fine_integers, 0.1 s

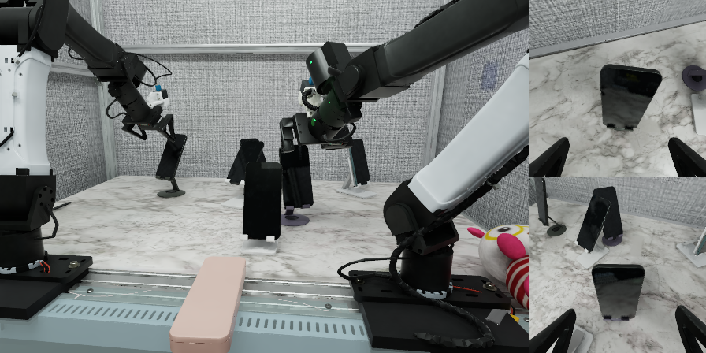R 272 -144 184, 80 31 -52, 37 -93 1, 98. L 478 278 180, 62 -20 -76, -30 -95 1, 98. Camera -438 -124 276, 97 10 -22, 10 -100 0
27197,-14356,18440,-25534,-4916,-14329,9833,47761,27806,17958,28106,-4274,10403,9794

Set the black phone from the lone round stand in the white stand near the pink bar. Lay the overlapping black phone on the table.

27305,-13719,19401,-25439,-4753,-14508,9834,47999,26870,18596,27977,-5093,9657,9794
